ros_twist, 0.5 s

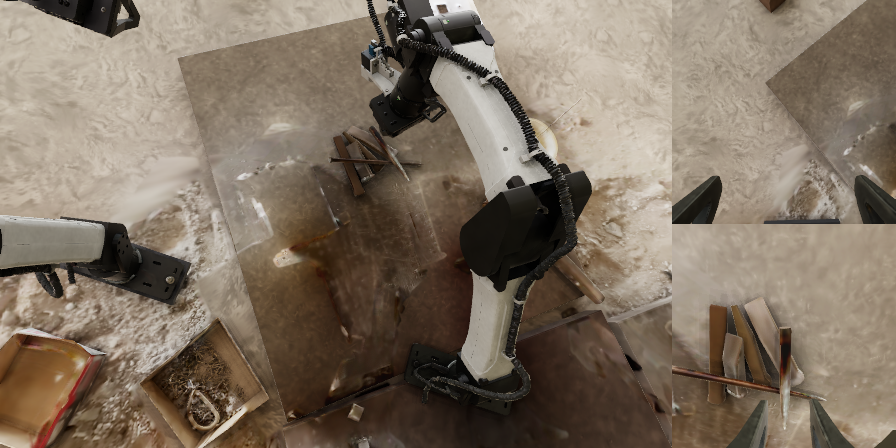R 389 -51 94, 7 4 -100, 77 -63 3, 30. L 282 361 297, 46 -2 -89, -2 -100 1, 94. Camera 7 3 701, 27 -3 -96, 31 -94 11

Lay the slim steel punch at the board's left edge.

right_twist: {linear: {x: -0.004, y: -0.004, z: -0.041}, angular: {x: -0.05, y: 0.07, z: 0.00}}
right_gripper: {position: 0.030}
left_twist: {linear: {x: 0.000, y: 0.000, z: 0.000}, angular: {x: 0.00, y: 0.00, z: 0.00}}
left_gripper: {position: 0.094}
